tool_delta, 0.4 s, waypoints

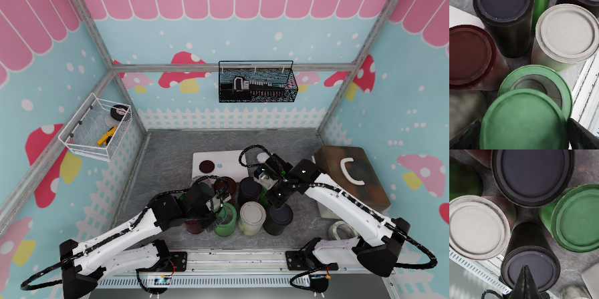R 180 675 294, -12 98 13, 72 0 69, 0. L -35 699 258, 51 81 29, 51 -1 -86, 88. Camera 878, 0 78 63, 100 0 0

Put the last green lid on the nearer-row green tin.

R500500500500500500500 L488505491502500498497
